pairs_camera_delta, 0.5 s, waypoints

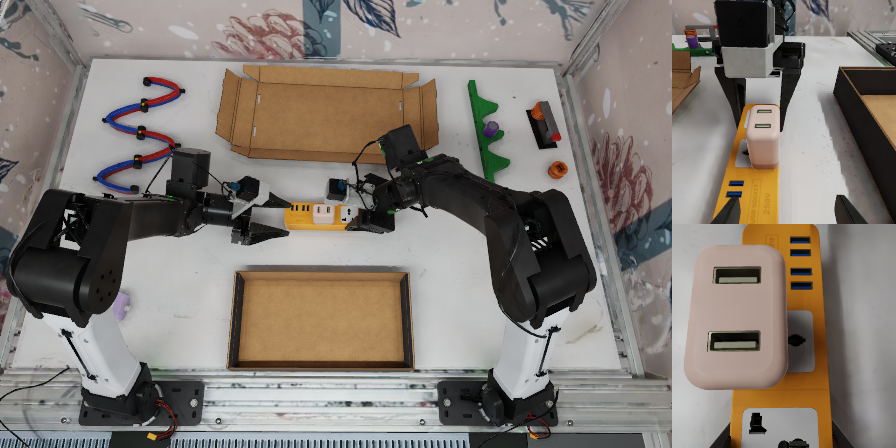R 29 -16 897, -62 28 73, 2 -93 37, 48. L -98 -11 841, 97 12 23, -2 91 -40, 54. Camera 847, 2 -38 -92

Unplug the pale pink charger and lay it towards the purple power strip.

R: position x=-5 y=+4 z=-1 rotation rx=-1.0 ry=-1.5 rz=-0.3 grip=-43 | L: position x=+0 y=-4 z=+10 rotation rx=+1.6 ry=-1.5 rz=-0.5 grip=-1
